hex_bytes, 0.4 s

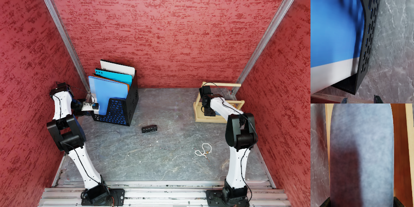R 391 810 610, 47 80 37, -10 47 -88, 62. L -394 764 544, 26 93 25, 0 26 -96, 28. Camera 895, 1 78 63, 100 -2 0

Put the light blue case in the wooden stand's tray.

7AC7D39A57F480A7F9C71800800800800800800B3E
